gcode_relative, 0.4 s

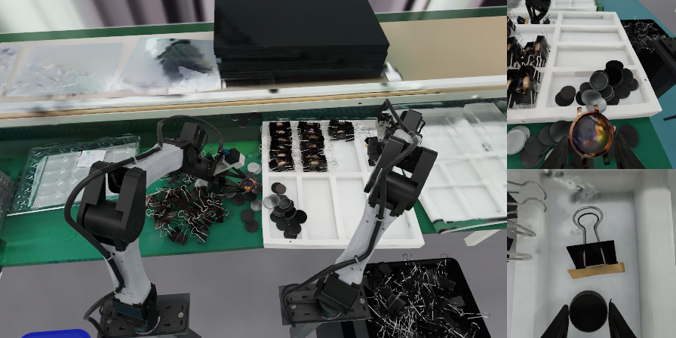R 463 -486 30, 52 -3 -85, -7 -100 0, 34. L 317 -31 126, -15 -86 -48, -99 15 4, 40. Camera -143 -45 877, 56 -3 -83, -7 -100 -2

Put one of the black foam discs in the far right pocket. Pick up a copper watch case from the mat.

T1 G91 G1 X-1.1 Y1.2 Z-1.8 A0.1 B0.4 C0.1 S27.3
T2 G91 G1 X1.8 Y-12.1 Z-0.1 A0.2 B-0.1 C-0.4 S34.8
